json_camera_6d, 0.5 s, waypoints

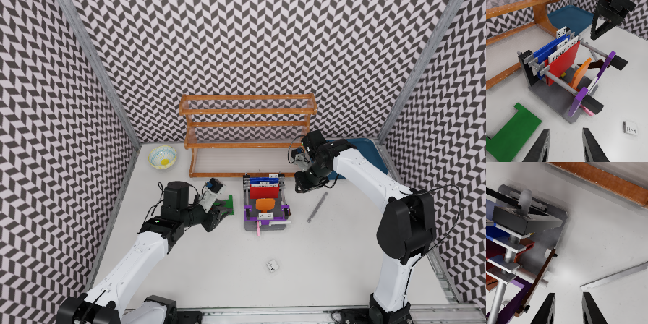R 203 93 882, -22 51 83, 90 -22 37, 28. L -55 143 795, 73 -6 68, 61 51 -61, 33. Camera 875, -2 -63 -77
{"right": {"position": [0.203, 0.093, 0.882], "rotation": [-0.367, -0.834, 0.413, 0.905, -0.216, 0.367], "gripper": 0.028}, "left": {"position": [-0.055, 0.143, 0.795], "rotation": [0.311, -0.855, -0.415, 0.607, 0.515, -0.605], "gripper": 0.033}}

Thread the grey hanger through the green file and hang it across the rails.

{"right": {"position": [0.256, 0.124, 0.917], "rotation": [0.192, -0.808, 0.558, 0.979, 0.196, -0.053], "gripper": 0.029}, "left": {"position": [-0.055, 0.143, 0.795], "rotation": [0.311, -0.855, -0.416, 0.607, 0.515, -0.605], "gripper": 0.034}}
